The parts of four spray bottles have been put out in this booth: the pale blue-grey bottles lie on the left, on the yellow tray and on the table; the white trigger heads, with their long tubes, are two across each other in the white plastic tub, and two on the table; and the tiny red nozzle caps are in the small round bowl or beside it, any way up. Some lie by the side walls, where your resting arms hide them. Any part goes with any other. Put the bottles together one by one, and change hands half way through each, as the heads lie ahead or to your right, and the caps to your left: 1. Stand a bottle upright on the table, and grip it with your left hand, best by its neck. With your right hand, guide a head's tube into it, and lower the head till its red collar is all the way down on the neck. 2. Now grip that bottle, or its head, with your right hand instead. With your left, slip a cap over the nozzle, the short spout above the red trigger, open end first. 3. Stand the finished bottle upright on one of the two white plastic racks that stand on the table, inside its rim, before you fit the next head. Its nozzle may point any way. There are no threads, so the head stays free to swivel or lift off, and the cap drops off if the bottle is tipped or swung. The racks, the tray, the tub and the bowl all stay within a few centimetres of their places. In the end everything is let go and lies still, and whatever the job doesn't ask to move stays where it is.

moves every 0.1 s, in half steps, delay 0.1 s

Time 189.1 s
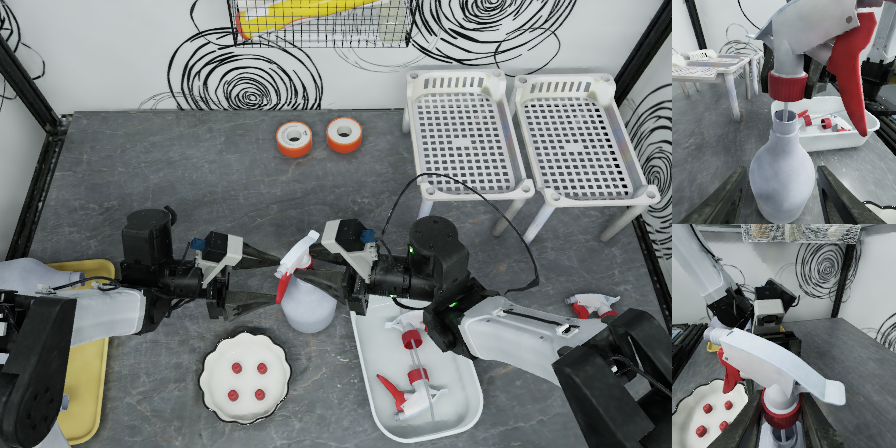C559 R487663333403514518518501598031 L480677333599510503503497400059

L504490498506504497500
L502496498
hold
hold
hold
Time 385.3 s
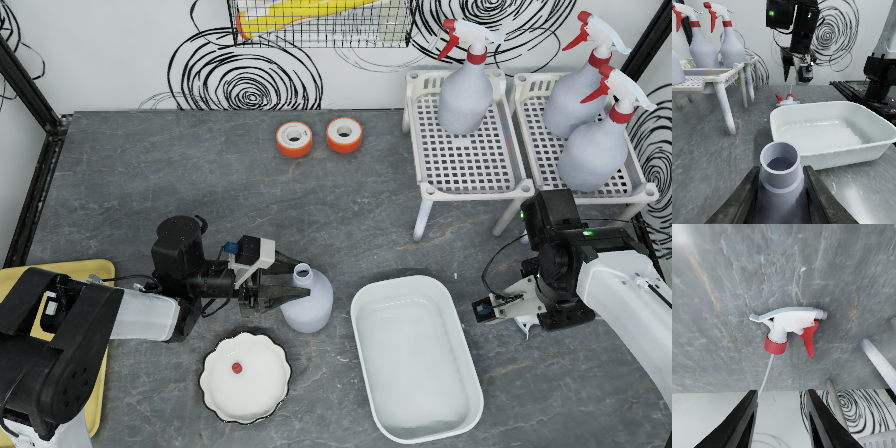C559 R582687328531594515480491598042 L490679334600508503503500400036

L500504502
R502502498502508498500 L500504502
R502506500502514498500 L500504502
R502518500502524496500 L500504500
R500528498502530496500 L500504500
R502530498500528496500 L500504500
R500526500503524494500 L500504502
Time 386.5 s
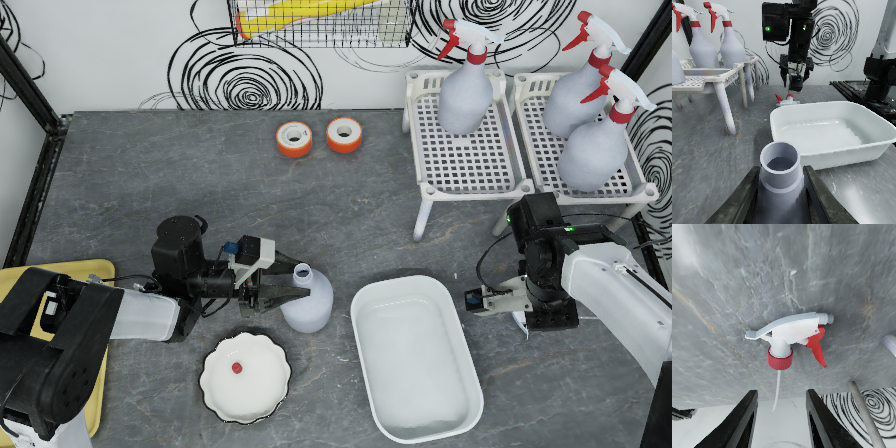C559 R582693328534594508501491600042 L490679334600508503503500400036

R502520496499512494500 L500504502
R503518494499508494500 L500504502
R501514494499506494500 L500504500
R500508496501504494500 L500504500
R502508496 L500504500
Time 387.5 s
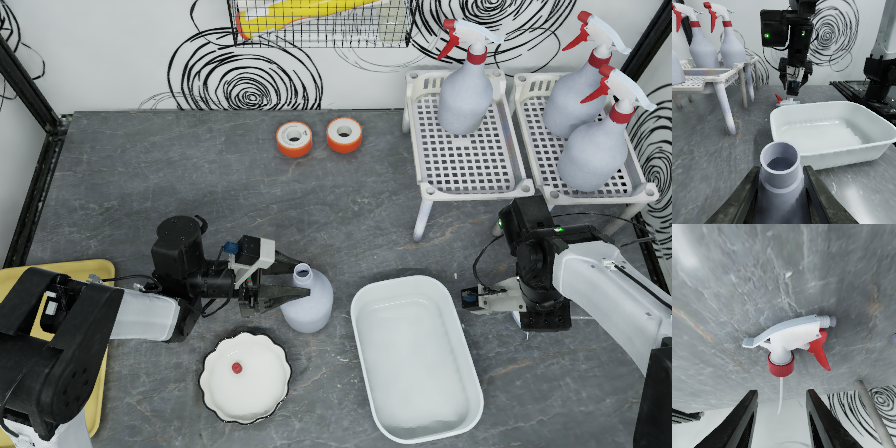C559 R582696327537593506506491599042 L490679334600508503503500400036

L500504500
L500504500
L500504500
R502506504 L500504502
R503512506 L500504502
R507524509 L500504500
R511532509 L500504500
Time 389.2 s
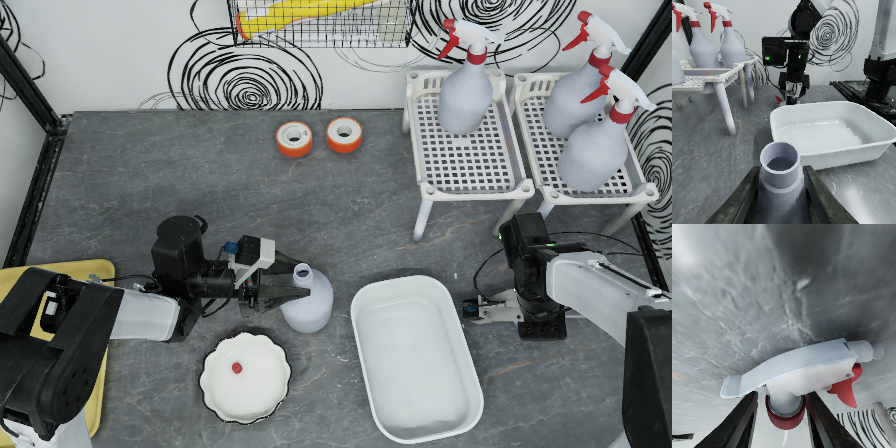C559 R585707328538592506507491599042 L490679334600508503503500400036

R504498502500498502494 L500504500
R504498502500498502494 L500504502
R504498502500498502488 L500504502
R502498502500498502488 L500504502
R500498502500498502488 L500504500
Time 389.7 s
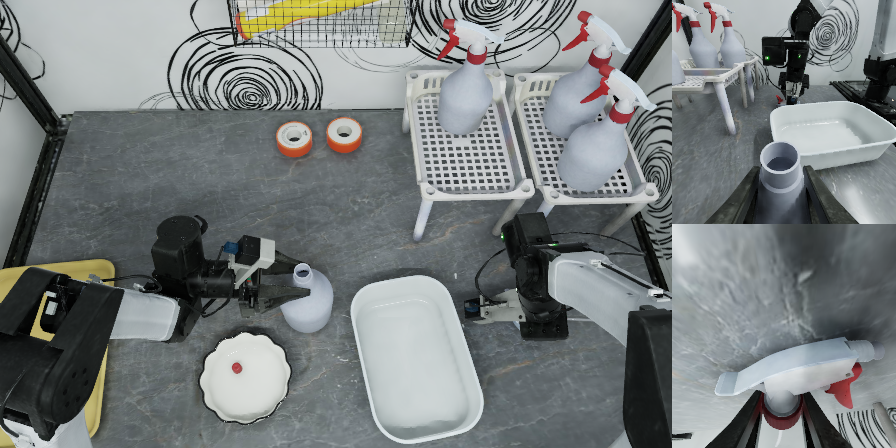C559 R586707328538592505506492600031 L490679334600508503503500400036

R498498502500500502488 L500504500
R498498502500500500494 L500504502
R498498502500500500494 L500504502
R499488494498500500494 L500504500
R500478486494500499504 L500504500
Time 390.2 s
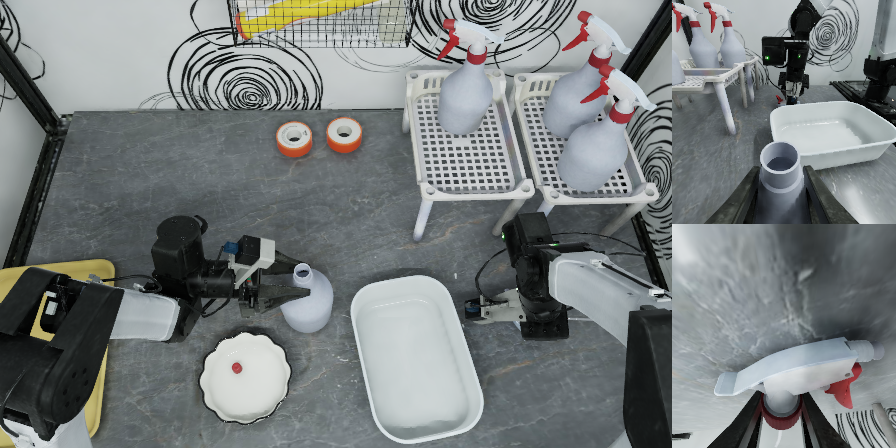C559 R586707328538592506505492600031 L490679334600508503503500400036

R497446488494500499500 L500504500
R497414492 L500504502
R494390501502500500500 L500504502
R494384503506500501500 L500504502
R495414493 L500504500
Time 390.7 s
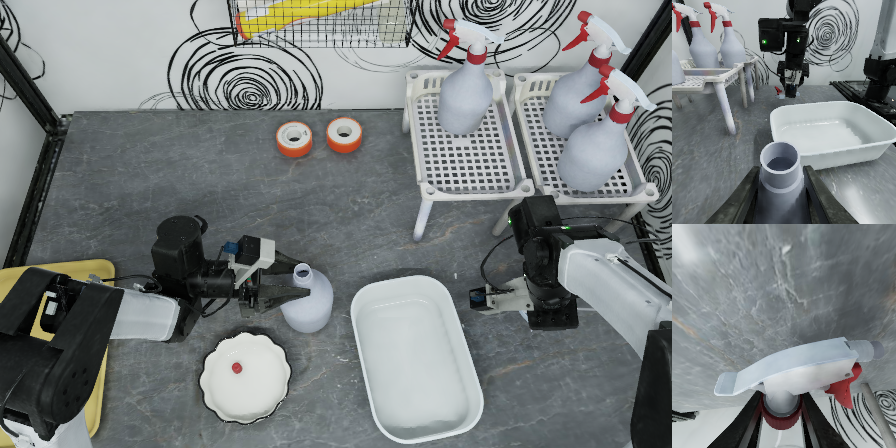C559 R586693330538592507505491599031 L490679334600508503503500400036

R496442485 L500504500
R496470483 L500504500
R496482485 L500504502
R497486492 L500504500
R496486496 L500504502
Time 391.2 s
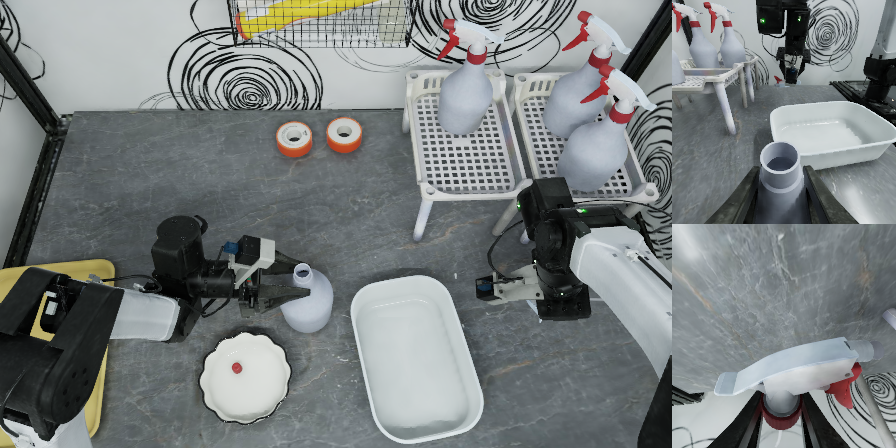C559 R586687328538592504505494600031 L490679334600508503503500400036

R496486500 L500504502
R496486502 L500504502
R496488502 L500504500
R496490502 L500504500
R496494500 L500504502
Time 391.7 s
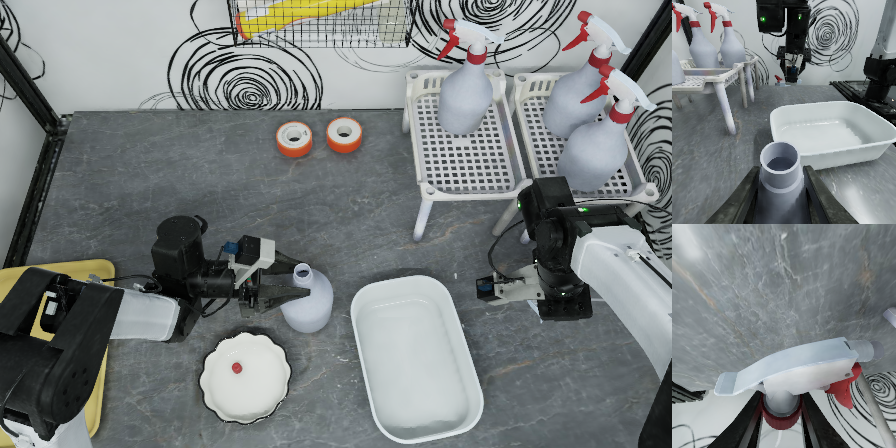C559 R586686328538592505505493600031 L490679334600508503503500400036

L500504500
L500504500
L500504500
L500504502
R482496496499500510500 L500504502
R465492492494500519500 L500504502
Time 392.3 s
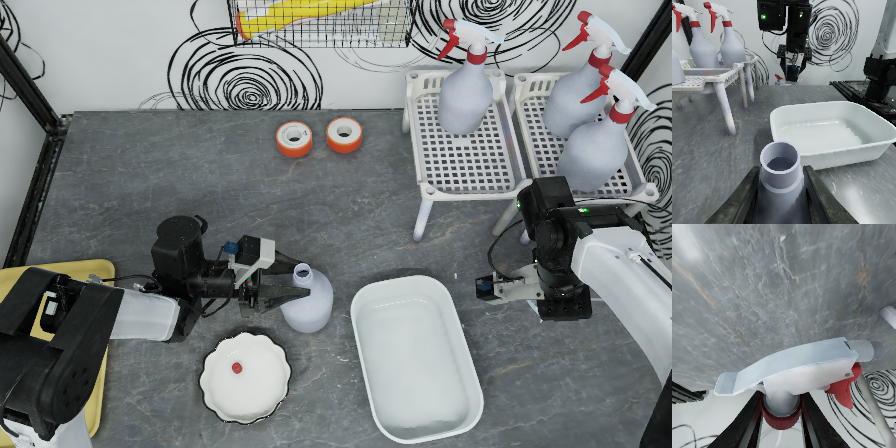C559 R584686328536593505506493600031 L490679334600508503503500400036

R430472492494498538500 L500504500
R404456495492496549500 L500504500
R373438498493494566500 L500504502
R351426497489492577500 L500504502
R341422496489492583500 L500504502
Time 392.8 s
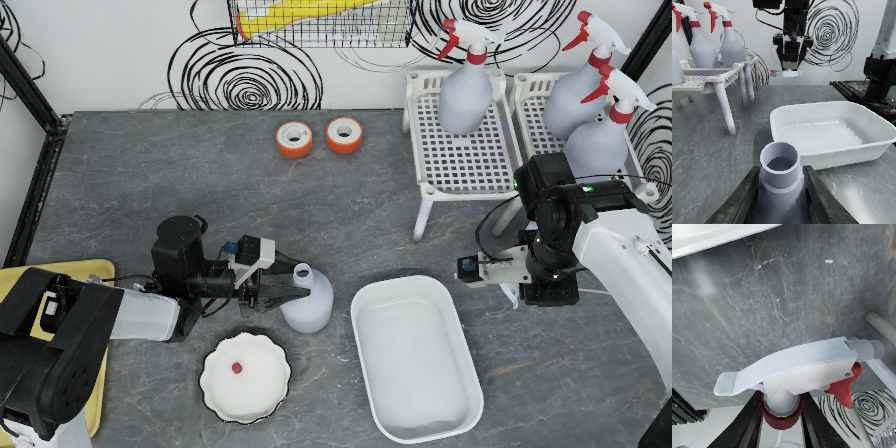C559 R568675331508599507504492600031 L490679334600508503503500400036

R336424493484490587500 L500504500
R332430493480490588500 L500504500
R329432497478488590500 L500504500
R327426501480490590500 L500504502
R326418507483490593500 L500504502
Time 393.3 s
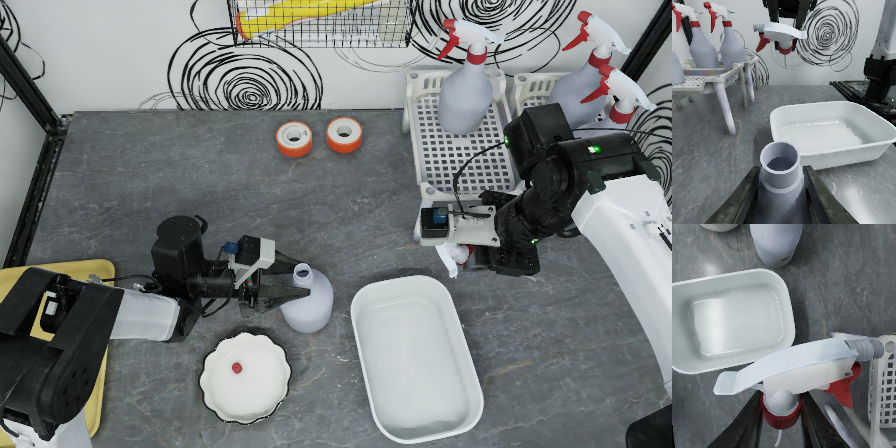C559 R538657333458591504499496600031 L490679334600508503503500400036

R328412511485490593500 L500504502
R331406521489490593500 L500504500
R332402529491490594500 L500504500
R333396531493488594500 L500504502
R348404525494486588500 L500504502
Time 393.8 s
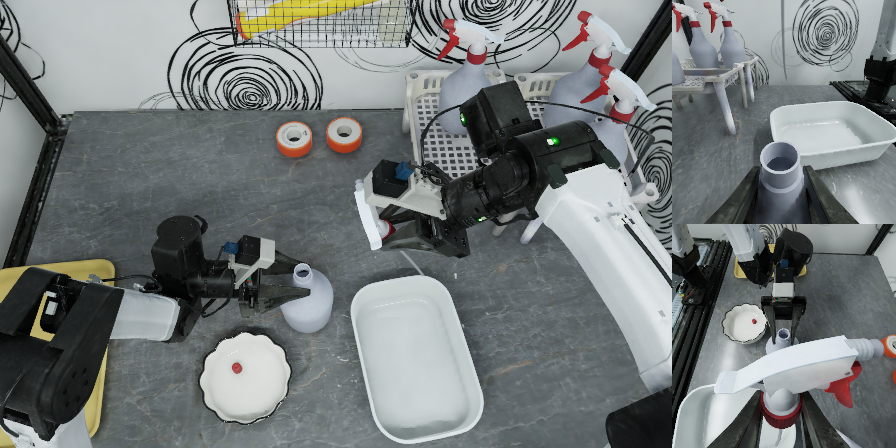C559 R507640334419558496495500600031 L490679334600508503503500400036

R363416519493484580500 L500504502
R396446514491486563500 L500504500
R420460513494488550500 L500504500
R450484514500492534500 L500504500
R470504513501494524500 L500504502
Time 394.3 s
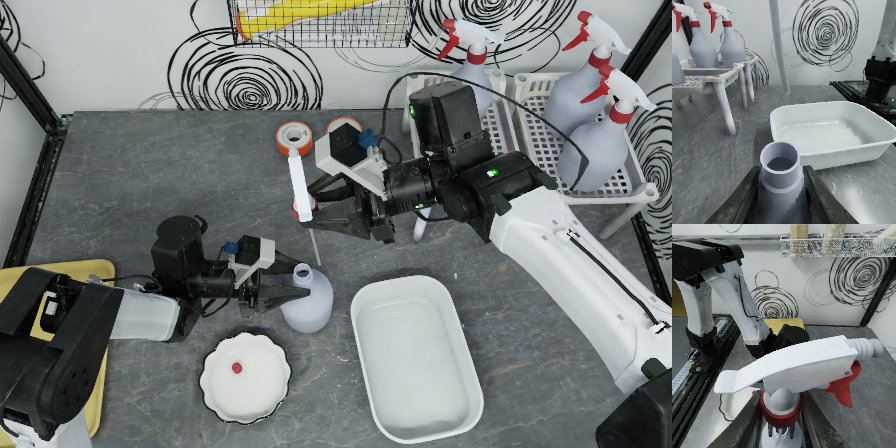C559 R488631335404527490490502599031 L490679334600508503503500400036

R485526512502496514500 L500504502
R491536509501496510500 L500504502
R491532507503496508500 L500504500
R493528507503496506500 L500504500
R493522507504496504500 L500504500
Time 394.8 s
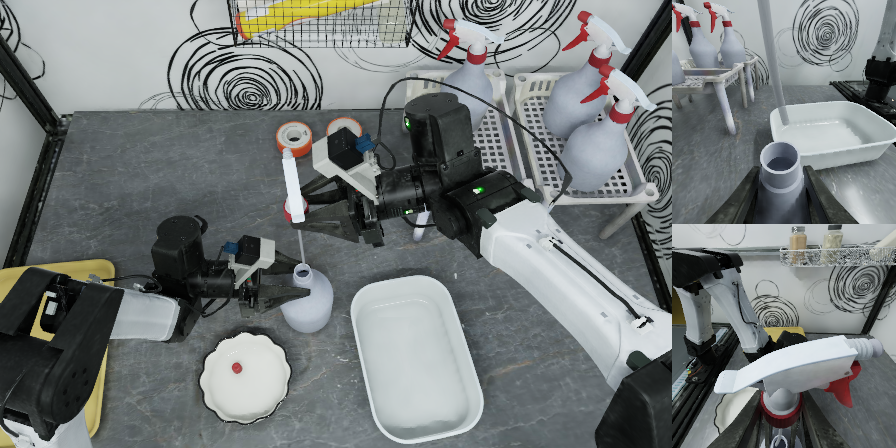C559 R487634335403522489490503599031 L490679334600508503503500400036

R493518505504496504500 L500504500
R493518505504496504500 L500504502
R495520506504496504500 L500504502
R495520506502496504500 L500504502
R495522506 L500504500
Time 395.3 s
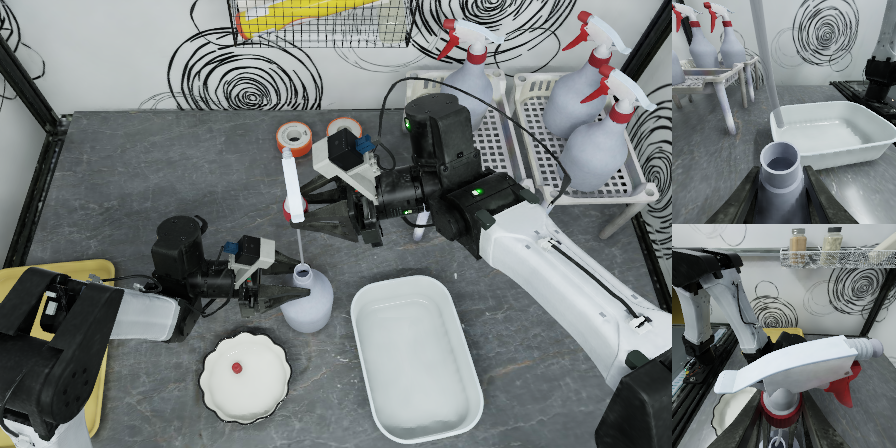C559 R486634335403521489489502599031 L490679334600508503503500400036

R495518506 L500504502
R498512504 L500504502
L500504500
L500504500
L500504502
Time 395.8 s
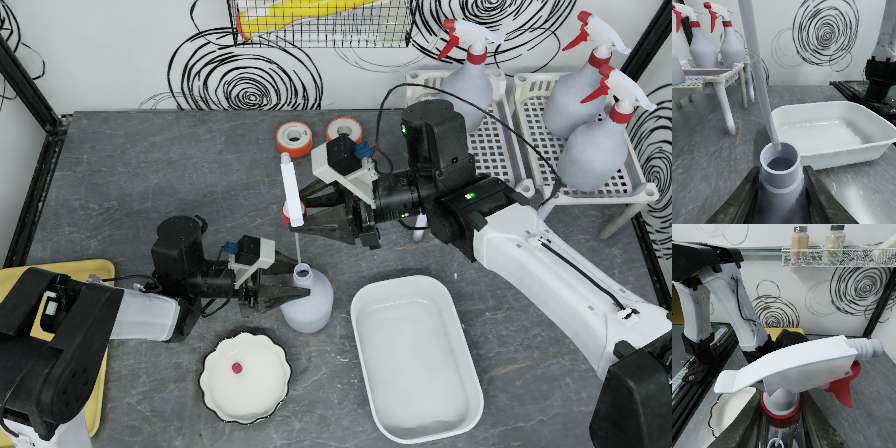C559 R486636336403520488488501599031 L490679334600508503503500400036

L500504502
L500504500
L500504500
L500504502
R502504500 L500504502
R506506499 L500504500
R508508497 L500504500
R506508497500498502500 L500504502
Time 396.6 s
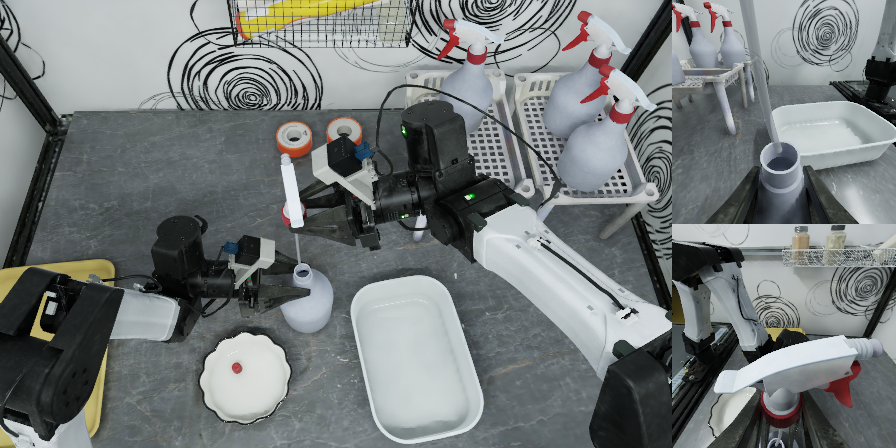C559 R486638335403520487488503599031 L490679334600508503503500400036

R507504495 L500504502
R504504496 L500504502
R504506498 L500504500
R504518498 L500504502
R504528498 L500504500
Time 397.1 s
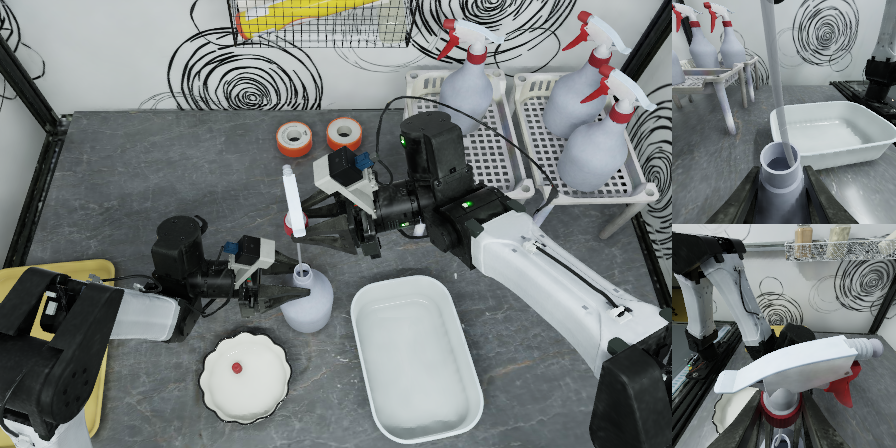C559 R486642334403520486487504599031 L490679334600508503503500400036

R504550496506500503500 L500504500
R502564496510500503500 L500504500
R501578494521500506500 L500504502
R501602494526504503500 L502504502
R500622500528510499500 L504504500
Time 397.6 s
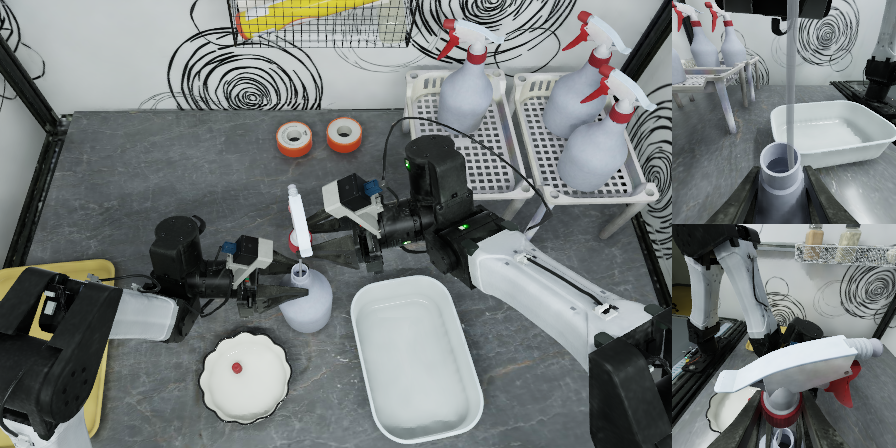C559 R488647330402513482481490598031 L489679334600508504504500400036

R497640510527516495500 L504502500
R493654523513522487500 L504502500
R495616524513516491500 L504504502
R492546513516508500500 L501504506496496502500
R493520509518504502500 L499504506496496502500
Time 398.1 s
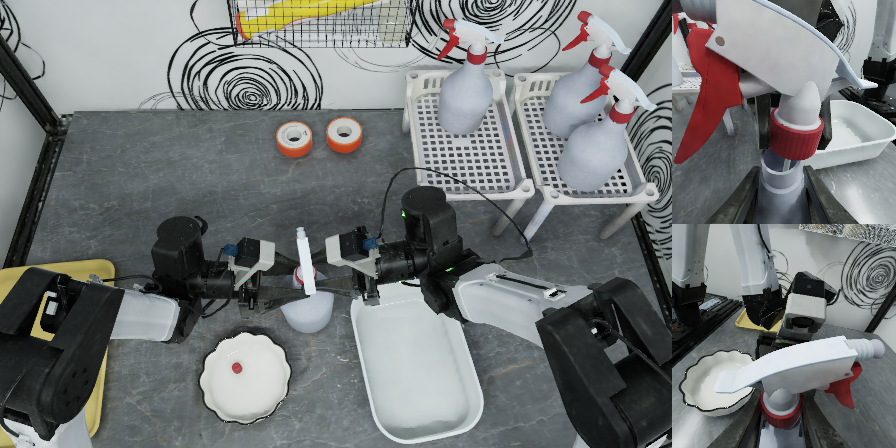C559 R488670330402517490487483598031 L490679333600508502502502400036

R493516509512502501500 L499504506496496502500
R495514509510502499500 L499504506496496502500
R495510507506504499500 L499504506496496502500
R495510507 L499504506496496502500
R495510507 L499504506496496502500
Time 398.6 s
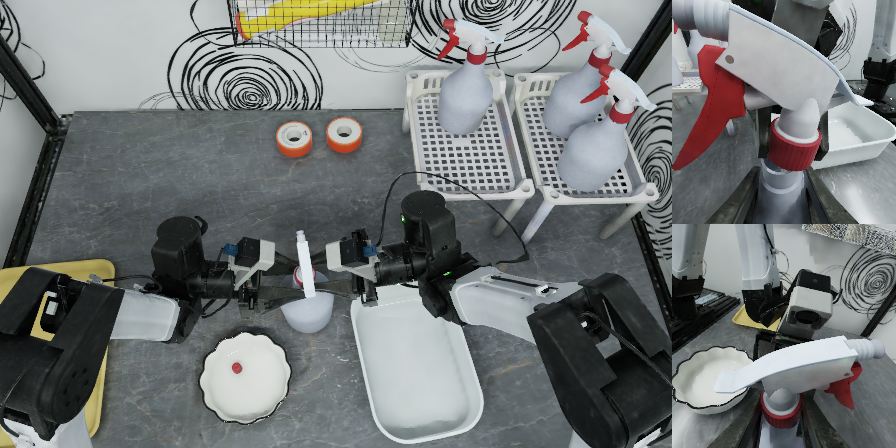C559 R488670331402516490486479597031 L490679333600508502502502400036

R497510508 L499504506496496502500
R497510508 L499504506496496502500
R497510508 L499504506496496502500
R497510506 L499504506496496502500
R499510506 L499504506496496502500
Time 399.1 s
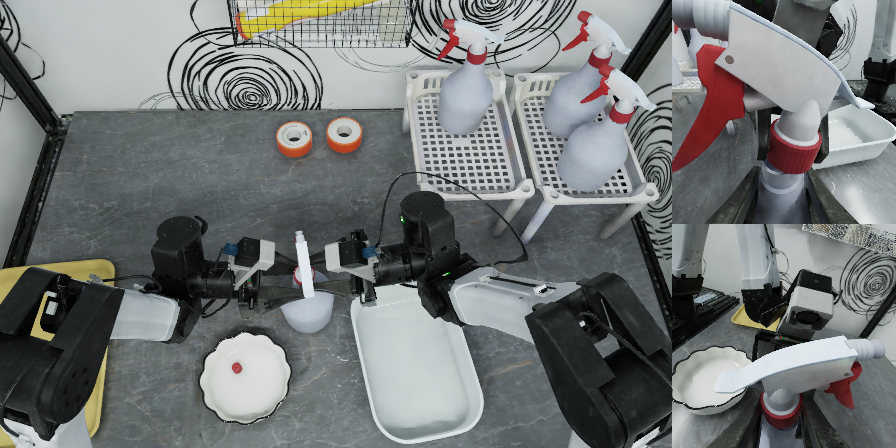C559 R487671331402516490487477596031 L490679333600508503503501400036

R500508504 L500504504
R502508502 L500504504
R502508502 L500504504
R502506502 L500504504
R502506502 L500504504
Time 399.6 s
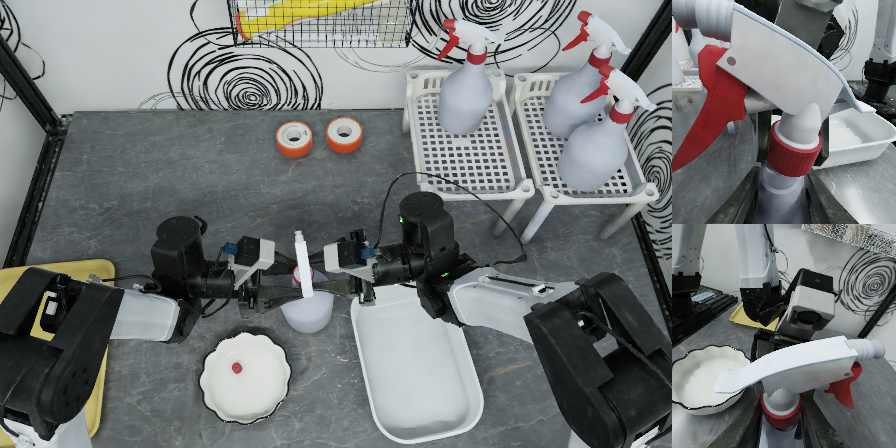C559 R487671331402517491487476596031 L490679334600508503503501400036

R502506502 L500504504
R502506500 L500504504
R502506500 L500504504
R500506500 L500504504
R500506500 L500504504
R500506500 L500504504
R502506500 L500504504
R500504500 L500504504
L500504504
L500504504
L500504504
L500504504
R495502509497500494500 L500504504
R490498519493502487500 L500504504
R489500523493502487500 L500504502
R494502521493502491500
R496492518498500498500
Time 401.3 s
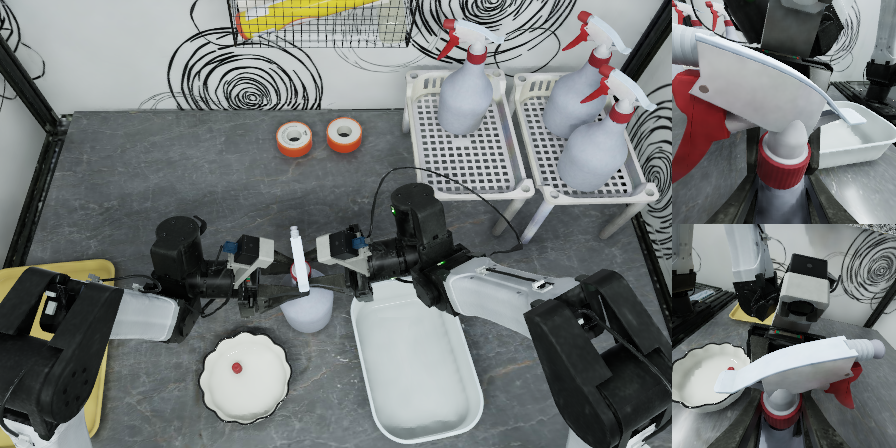C559 R486672333403522490486485598031 L490679334600508504504500400036

R496492518500502500500
R494490515500502500500
R494490515500502500500 L502504500
R496488516498502500500 L502504500
R496488516498504500500 L502502500
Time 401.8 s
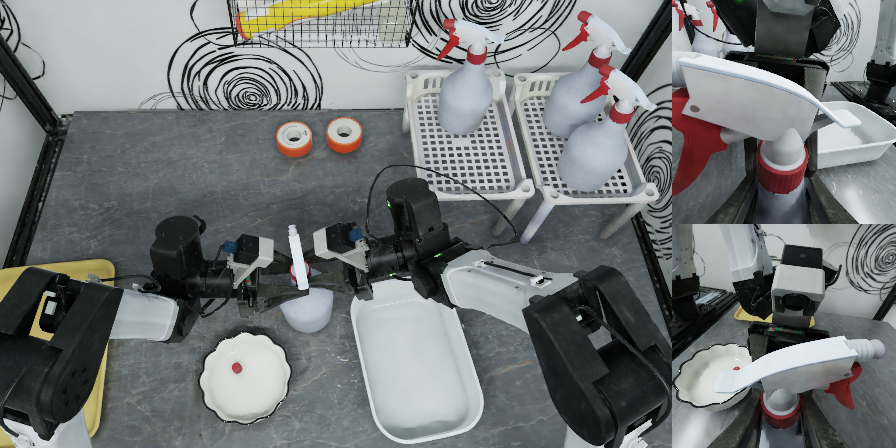C559 R486673333404524487485493599031 L490679334600508504504499400036

R496488516496504500500 L502504498
R496488516496504500500 L502504500
R496488514496502502500 L502504498
R496488514498502502500 L502504498
R497490512498502502500 L502504498
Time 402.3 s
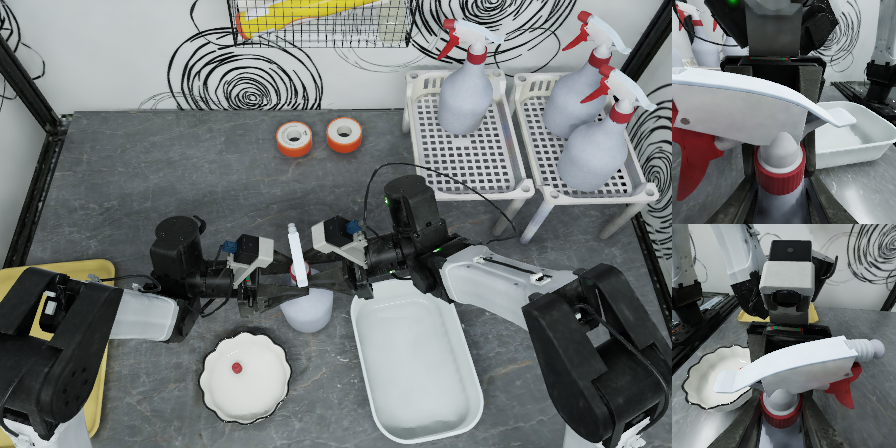C559 R486674333404524485485502599031 L490679334600508504504499400036

R497494510498502500500 L502504498
R499496506498502500500 L502504498
R500500502496502500500 L502504498
R500504498 L502504498
R501506494 L502504498
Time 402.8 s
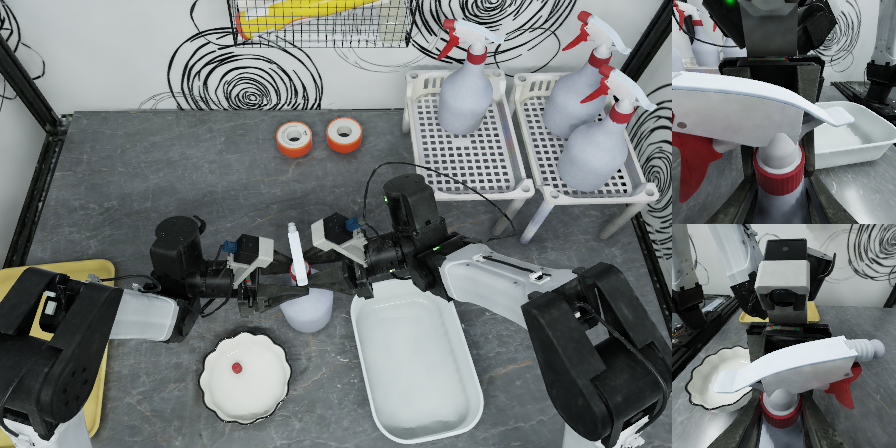C559 R486674333404524485485504599031 L490679334600508504504499400036

R501508494 L502504498
R503508492 L502504498
R503508494 L502504498
R505508494 L502504498
R504508496 L502504498
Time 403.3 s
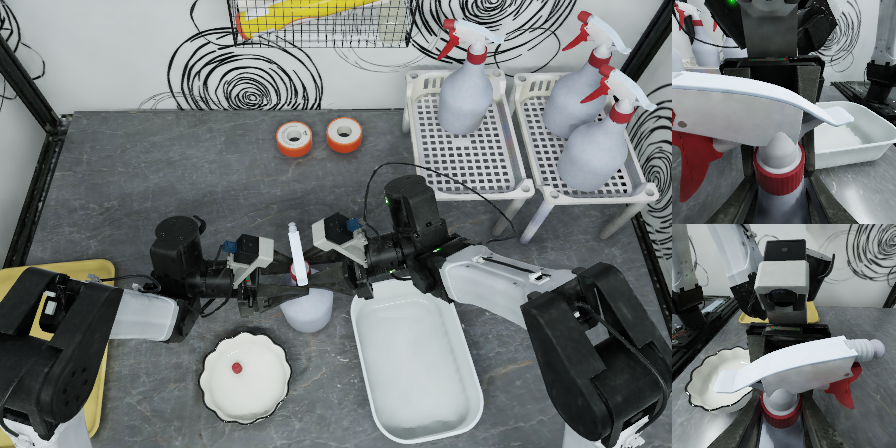C559 R486674333404524485485504599031 L490679334600508504504499400036

R505508494 L502504498
R503508494 L502504498
R503508494 L502504498
R505508494 L502504498
R504508496 L502504498
R502504498498500500514 L502504498
R500498500498500500511
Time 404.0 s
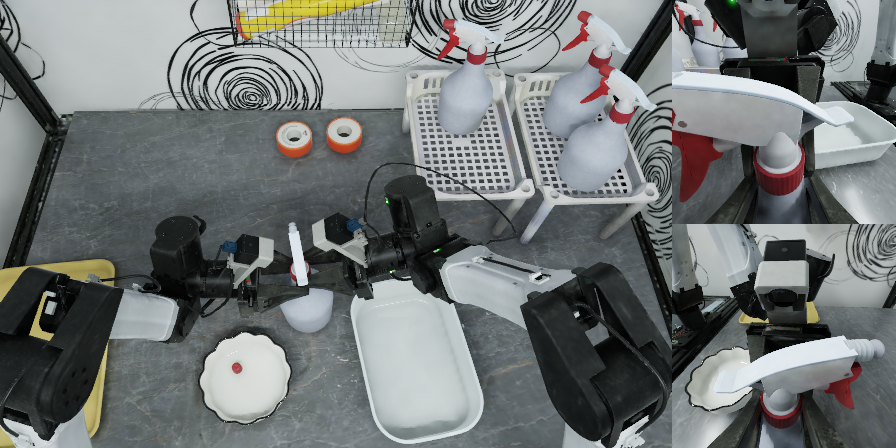C559 R486674333404523484485504599038 L490679334600508504504499400036

R498498500500500500507
hold
R506498505
R513494506500506498500
R532492502500512498500 L501498510502486502500
R551492498498516498500 L500492522502474500500
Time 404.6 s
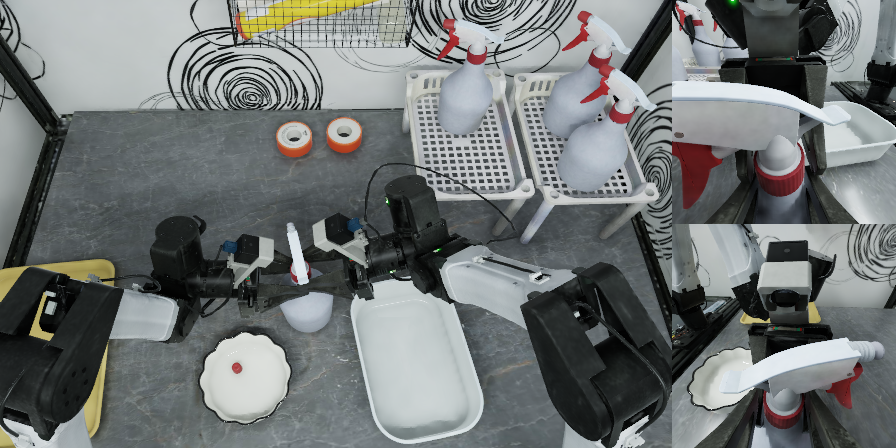C559 R488675333404524486487505599041 L490679334600508505505500400036

R569488494499518494500 L494488532502448500500
R572478490501514494500 L492484539500426500500
R557450490509500495500 L483484544500406500500
R547426493519488496500 L476484550498394498500
R536408502525478497506 L470488551496386498500
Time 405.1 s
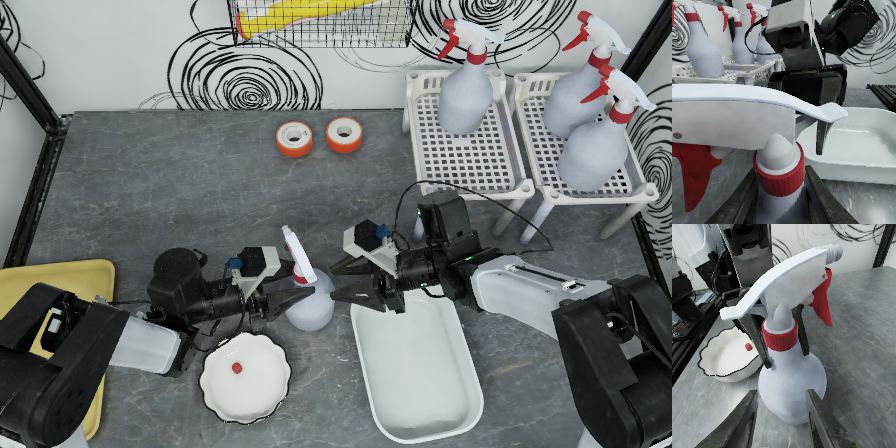C559 R501679333407537492498517599042 L491679335589510545545502411036

R533398508529470495506 L462490552496382496500
R529402507527470497505 L454492549496380496500
R526420503521470496500 L449494545498378498500
R519450492512476497500 L443498538498378498500
R513460491510482501500 L442500534498378500500
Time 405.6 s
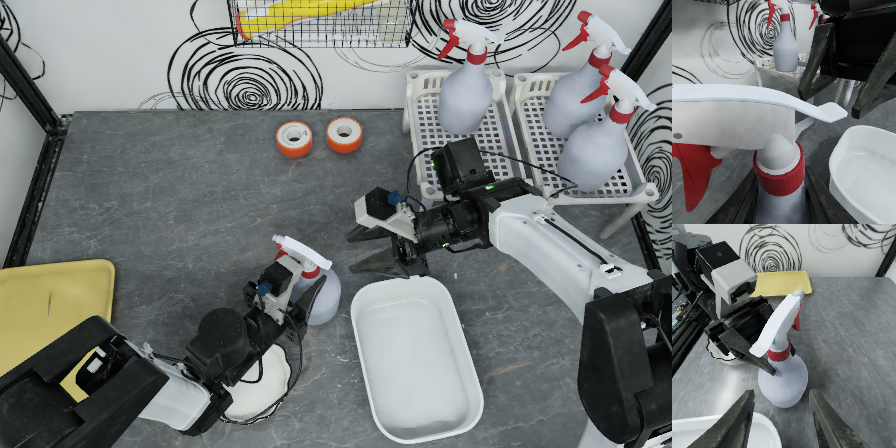C559 R506668339412545485487507599048 L491679338550510586587502450036

R507462489511488505500 L446502532498382498500
R502458496513492510500 L451504527498386500500
R498456502515494514500 L457506521500398498500
R495454507517496514500 L464506516500410498500
R493454511516496516500 L469506509500434498500
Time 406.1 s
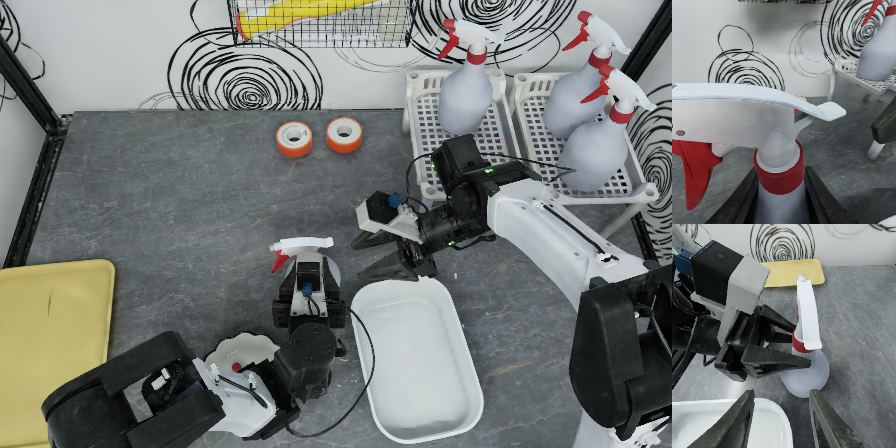C559 R508669336415548480483511598048 L490679343489509599599501511036

R493454511516496516500 L475506503500456498500
R493456511514498516500 L480508500500474500500
R493464505511498513500 L486506500500486500500
R494470501507498511500 L492506501498494502500
R496474500507498509500 L496506502
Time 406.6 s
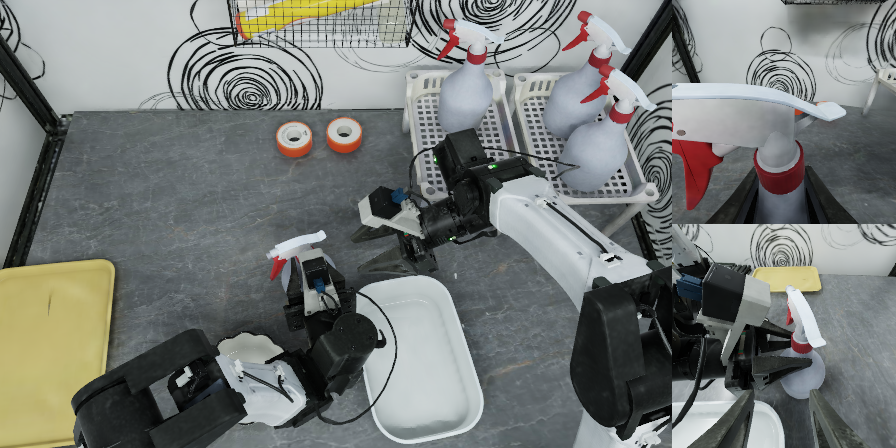C559 R507666337413545481482505598048 L488679343471508595596499529036

R498478500506500505500 L498506502498498502525
R500484500 L498506502498500502525
R500492500 L500504502498500502516
L502492504
R500506500 L502490504
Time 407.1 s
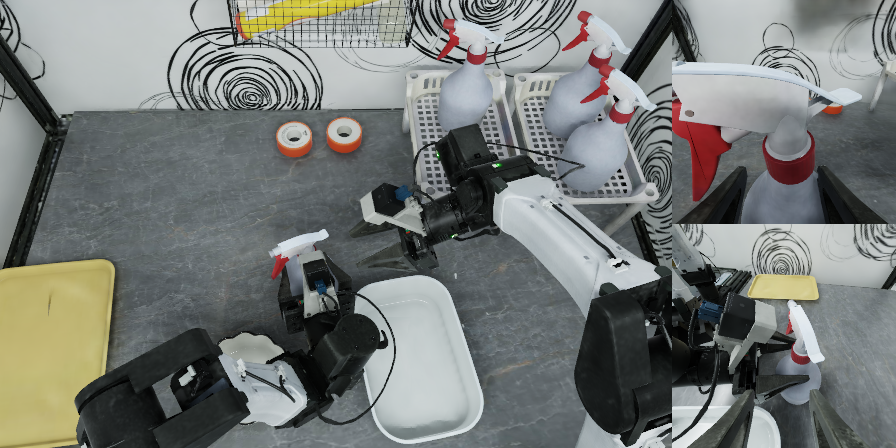C559 R507663337412543482481501598048 L487681343470509595595502530060

R500506500 L502490504
R500506500 L502480502
R500506500 L502468498
R500506500 L501468490500500498500
R500506500 L502470482500498498500
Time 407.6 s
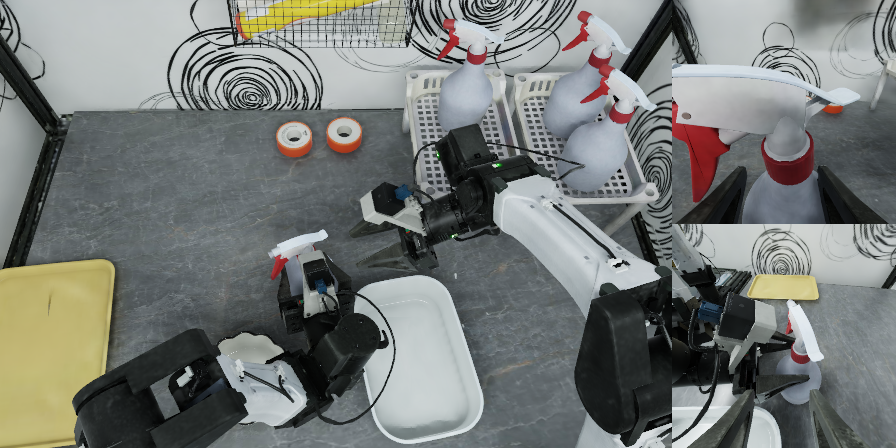C559 R507663337412543482481502598048 L487681342470510595595505530060

R500506500 L512462465503500494500
R500506500 L520452450507500491500
R500506500 L535440438508508487500
R500506500 L542432434510514483500
R499504506504506502500 L535442436506532487500
